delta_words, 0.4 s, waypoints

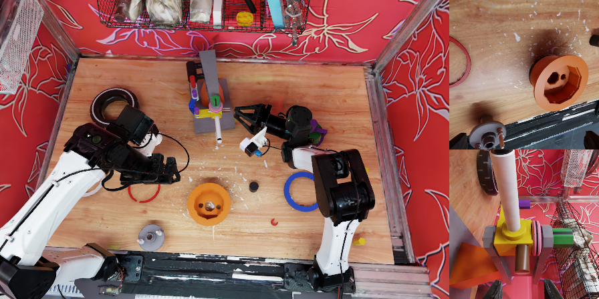R 38 743 421, -93 0 37, 0 -100 1, 36. L -171 702 206, 32 95 -2, 95 -32 -6, 92. Camera 890, -1 93 38, 100 1 0

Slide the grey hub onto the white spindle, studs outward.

R right 0 tipaway 0 L left 22 down 46 near 61 tipnear 17 ccw 5 tipleft 8 open 1
